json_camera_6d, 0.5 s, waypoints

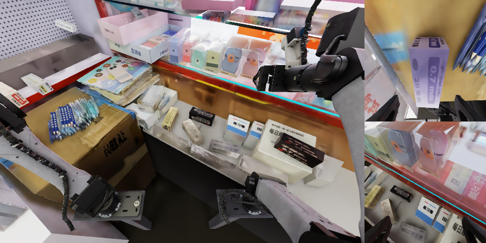R 269 -127 438, -2 -25 97, 100 0 2, 93. L -549 56 477, 4 72 69, 68 -52 51, 73. Camera 624, 1 -65 -76
{"right": {"position": [0.269, -0.127, 0.438], "rotation": [0.001, -0.967, -0.254, 1.000, -0.004, 0.021], "gripper": 0.093}, "left": {"position": [-0.549, 0.056, 0.477], "rotation": [-0.731, -0.449, 0.514, 0.681, -0.524, 0.512], "gripper": 0.073}}

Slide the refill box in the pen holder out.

{"right": {"position": [0.269, -0.127, 0.438], "rotation": [0.001, -0.967, -0.254, 1.000, -0.004, 0.021], "gripper": 0.093}, "left": {"position": [-0.540, 0.101, 0.520], "rotation": [-0.709, -0.337, 0.620, 0.681, -0.555, 0.477], "gripper": 0.074}}
